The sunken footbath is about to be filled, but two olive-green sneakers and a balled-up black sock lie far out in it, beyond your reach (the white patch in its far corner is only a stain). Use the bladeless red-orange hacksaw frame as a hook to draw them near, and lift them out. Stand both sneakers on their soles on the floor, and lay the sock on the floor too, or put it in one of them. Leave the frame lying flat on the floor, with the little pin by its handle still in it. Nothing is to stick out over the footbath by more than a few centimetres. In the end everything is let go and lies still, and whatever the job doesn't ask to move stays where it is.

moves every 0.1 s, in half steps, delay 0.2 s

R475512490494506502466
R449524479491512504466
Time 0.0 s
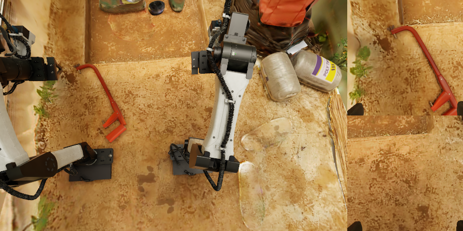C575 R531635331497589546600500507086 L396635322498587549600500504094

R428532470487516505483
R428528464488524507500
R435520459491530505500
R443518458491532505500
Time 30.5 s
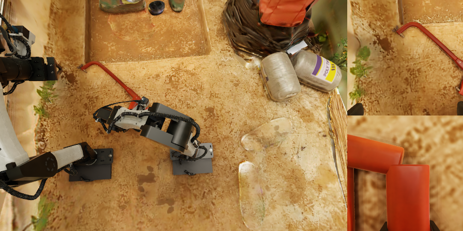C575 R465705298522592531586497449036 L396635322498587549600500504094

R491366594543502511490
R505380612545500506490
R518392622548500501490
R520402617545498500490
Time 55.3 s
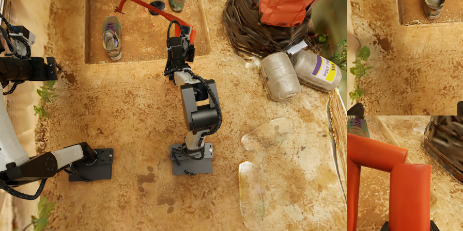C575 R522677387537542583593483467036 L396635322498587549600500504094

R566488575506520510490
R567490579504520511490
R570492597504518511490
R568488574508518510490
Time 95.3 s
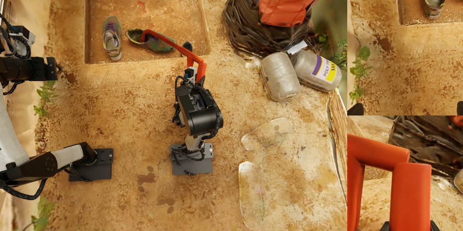C575 R538684345550515585583461459036 L396635322498587549600500504094

R530500510497482493490
R530500512495478493490
R520502507495482493490
R514504508495484493490
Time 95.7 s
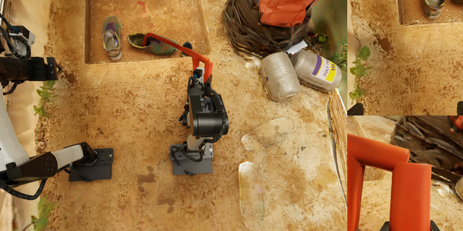C575 R545683346542514590585460467036 L396635322498587549600500504094

R512508508496484495490
R511508511496482495490
R508506514496480495490
R506506515496480495490
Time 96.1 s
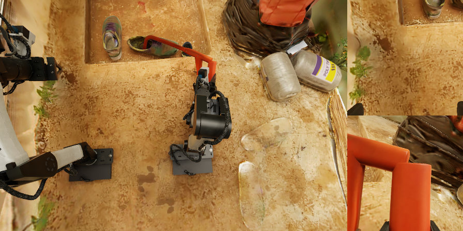C575 R548682347537514592587460471036 L396635322498587549600500504094

R502506516496480495490
R498506516496482495490
R493508516496486495490
R491508514494488496490
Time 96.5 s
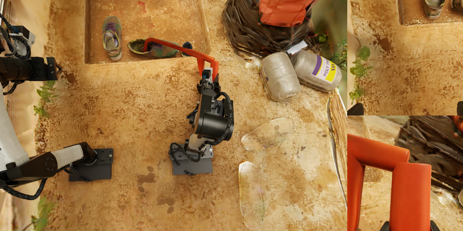C575 R550682347534514593588460474036 L396635322498587549600500504094

R491508514494490496490
R491510514494490496490
R491510514494490496490
R490510513494490496490
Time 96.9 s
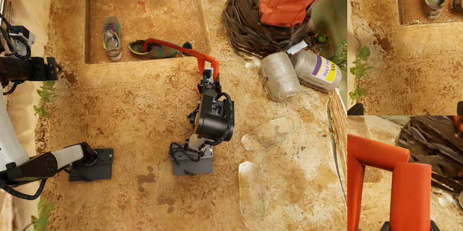C575 R550682347533514593588460475036 L396635322498587549600500504094

R490510513494490496490
R490510513494490496490
R490510513494490496490
R490510513494490496490
R490512513495490498490
R490514508495492498490
R489518504494494500490
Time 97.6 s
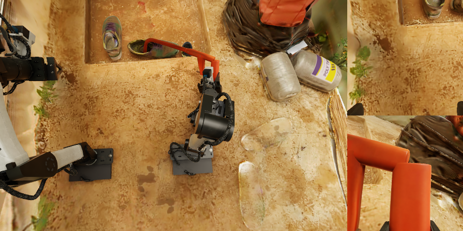C575 R551681348532513594588458476036 L396635322498587549600500504094

R491520504494494500490
R491520504494494500490
R491520504494494500490
R491520504494494500490
R491520504494494500490
R490518502494494500490
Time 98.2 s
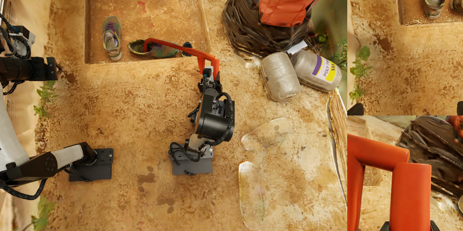C575 R551681348532512594588458476036 L396635322498587549600500504094

R489518500494496500490
R489518500492496501490
R489516500492496501490
R489516500494496500490
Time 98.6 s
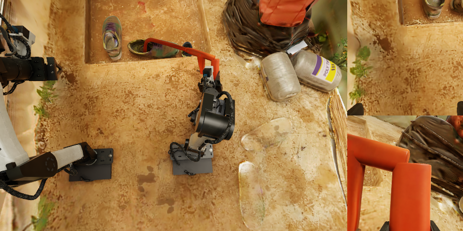C575 R551681349531512594588458476036 L396635322498587549600500504094

R489518500492496501490
R486510520492496501490
R482502541492496501490
R479494556494496500490
R478490558494498502490
R488478535498500511490
R504462516501502519490
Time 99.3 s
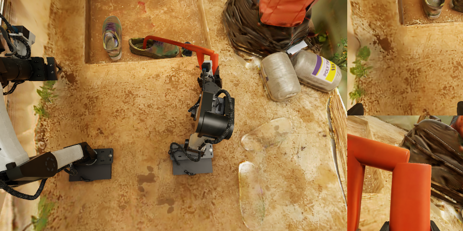C575 R548679356529513595587455479036 L396635322498587549600500504094

R516442498506506526490
R520420492513506529490
R523402493522506534490
R525384499530508538490
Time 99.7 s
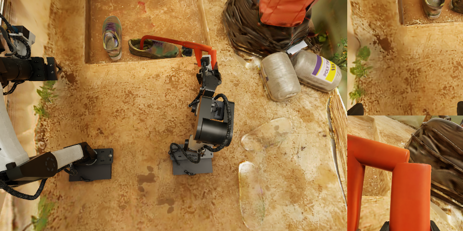C575 R548678357525522594589457486036 L396635322498587549600500504094

R523386504535512536490
R523390508539514530490
R523396510541514527490
R524394512542516526490
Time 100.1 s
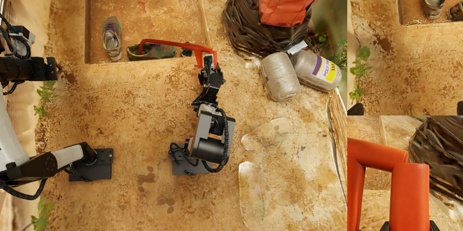C575 R548677356523528593592461489036 L396635322498587549600500504094

R522390513544514524490
R522388513545514521490
R522386513545514521490
R522386513547514520490
